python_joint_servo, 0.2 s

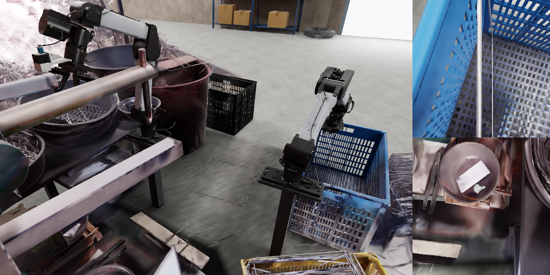R joints -13 77 99 -83 -6 -11, 278 -359 716, 48 -1 -88, -2 -100 0, 95. L joints 169 144 100 -19 -13 -24, -559 378 344, -48 -14 -87, -28 96 0, 27. Camera 744 374 1013, -75 -40 -52, -47 88 0
right.servo_j([-0.234, 1.346, 1.722, -1.455, -0.097, -0.190])
right.gripper.move(0.095)
left.servo_j([2.955, 2.512, 1.748, -0.333, -0.229, -0.426])
left.gripper.move(0.027)

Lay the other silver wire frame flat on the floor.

left.servo_j([2.954, 2.516, 1.721, -0.321, -0.226, -0.429])
left.gripper.move(0.022)
